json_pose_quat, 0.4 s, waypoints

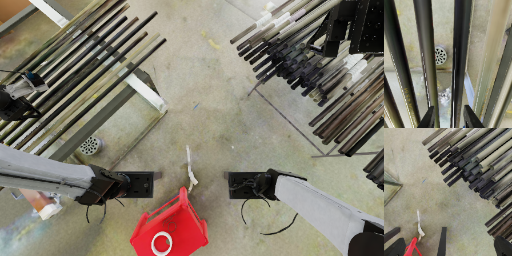R 276 -271 302, 46 1 -89, 0 -100 -1, 95. L 239 533 46, 2 2 -100, -65 -76 -3, 33. Camera 65 -10 539, 23 1 -97, 0 -100 -1
{"right": {"position": [0.276, -0.271, 0.302], "rotation": [0.005, -0.971, -0.001, -0.239], "gripper": 0.095}, "left": {"position": [0.239, 0.533, 0.046], "rotation": [0.013, -0.937, 0.348, -0.004], "gripper": 0.033}}

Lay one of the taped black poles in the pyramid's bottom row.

{"left": {"position": [0.233, 0.529, 0.033], "rotation": [-0.005, -0.939, 0.344, -0.003], "gripper": 0.032}}
